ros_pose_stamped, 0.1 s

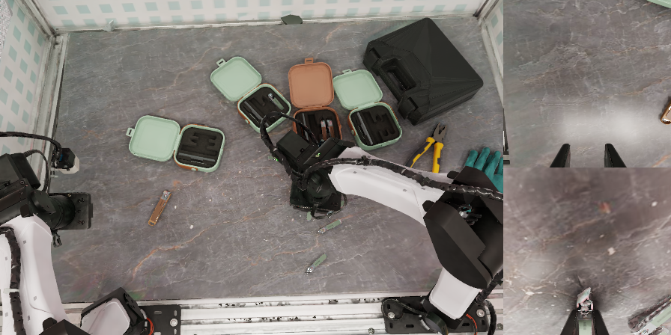R 231 -76 16, -1 0 -100, -19 -98 0, 11. L 215 394 102, 33 0 -94, -1 -100 0, 28. Camera -20 47 880, 37 1 -93, -3 -100 -2
right_pose: {position: {x: 0.2307, y: -0.0755, z: 0.0160}, orientation: {x: 0.995, y: -0.096, z: -0.005, w: 0.001}}
right_gripper: {position: 0.0111}
left_pose: {position: {x: 0.2146, y: 0.3940, z: 0.1017}, orientation: {x: -0.986, y: 0.005, z: -0.166, w: 0.000}}
left_gripper: {position: 0.0279}

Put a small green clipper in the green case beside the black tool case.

right_pose: {position: {x: 0.2317, y: -0.0749, z: 0.0187}, orientation: {x: 0.995, y: -0.096, z: -0.006, w: -0.003}}
right_gripper: {position: 0.0025}
left_pose: {position: {x: 0.2146, y: 0.3939, z: 0.1018}, orientation: {x: -0.986, y: 0.005, z: -0.166, w: 0.000}}
left_gripper: {position: 0.0277}
